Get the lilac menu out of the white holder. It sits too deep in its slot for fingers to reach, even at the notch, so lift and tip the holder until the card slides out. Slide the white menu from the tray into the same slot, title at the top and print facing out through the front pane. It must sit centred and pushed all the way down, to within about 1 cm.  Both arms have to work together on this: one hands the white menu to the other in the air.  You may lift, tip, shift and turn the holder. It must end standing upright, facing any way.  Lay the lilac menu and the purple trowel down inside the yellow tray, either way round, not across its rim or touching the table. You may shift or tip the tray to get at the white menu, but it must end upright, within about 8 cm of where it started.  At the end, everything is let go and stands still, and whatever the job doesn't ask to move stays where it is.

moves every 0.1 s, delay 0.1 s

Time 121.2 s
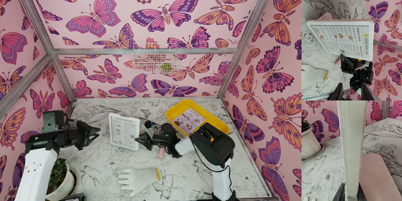C545 R487688361404520522527526593012 L451648346557561555535422551024

R500502499 L500494501
L501494501
L501495501
L501494501
L500494501
L501494501
L501494501
L501494501
L500494501
L501494501
L501494501
L501494501
R500500500 L501494501
L501494501
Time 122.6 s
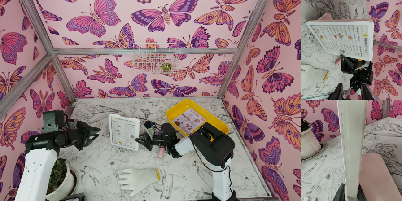C545 R487689361405520522527527592012 L451648346557561555535422552024

L501494501
L500494501
L500495501
L501495501
L501494501
L501494501
L501495501
L501495501
L500494501
L500495501
L501494501
L501494501
L501495501
L501495501
R501500496499499499490 L501494501
R502501493498498498490 L501494501
R502500493498498498490 L501495501
R503501492498498498490 L501495501
R503500490498497498490 L500494501
R503498491 L500494501
R502499492 L501494501
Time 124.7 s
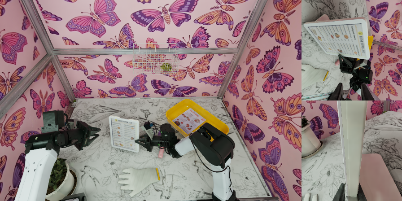C545 R487691360405524521528530591012 L451648346557561555535422552024

R502501493 L501495501
R502502492 L501494501
R502502493 L501495501
R502502493 L501494501
R502501493 L501494501
R502502493 L500495501
R502502493 L500495501
R502501493 L501495501
R502502493 L501495501
R502502493 L501494501
R502502493 L501495501
R502502493 L501495501
R502502493 L501495501
R502501494 L500495501
R501501495 L500495501
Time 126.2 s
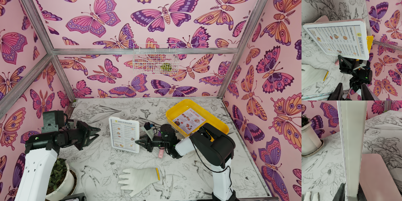C545 R487691359405524520527529592012 L451648346557561555535422552024

R501500497 L501495501
R501500498 L501495501
L501495501
L501495501
R501500499499500500523 L501495501
R501500499499500500523 L501495501
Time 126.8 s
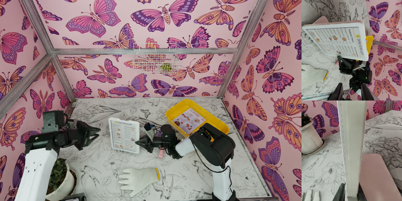C545 R487691358405524519525529592014 L451648346557561555535422551024

R501501499499500500519 L500495501
R502509499496501497500 L500496501
R503515500495502495500 L501497501
R503517500494502495500 L501497500
R503518500494502495500 L501498500
